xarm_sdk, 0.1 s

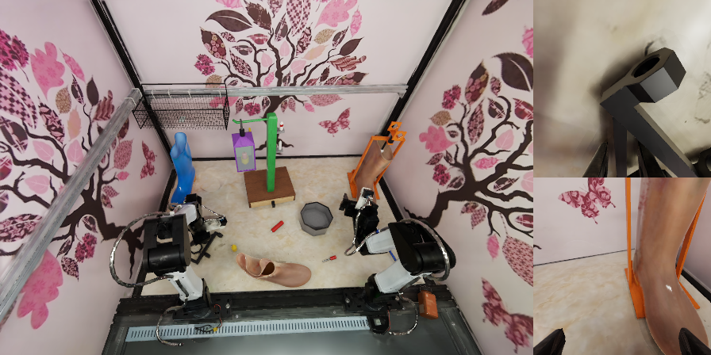R 375 -334 129, 95 -25 -19, -26 -96 -4, 91. L 262 340 13, -1 -1 -100, -90 -43 1, 26. Camera -137 84 911, 64 -3 -77, -4 -100 0
right.set_servo_cartesian([374.7, -333.7, 129.3, -167.8, -78.7, -27.1])
right.set_gripper_position(850)
left.set_servo_cartesian([262.4, 340.3, 13.2, 179.3, -0.5, -64.8])
left.set_gripper_position(248)

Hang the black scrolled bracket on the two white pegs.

right.set_servo_cartesian([374.7, -333.7, 129.4, -167.7, -78.7, -27.2])
left.set_servo_cartesian([262.8, 340.4, 13.3, 178.7, -0.7, -64.8])
left.set_gripper_position(0)
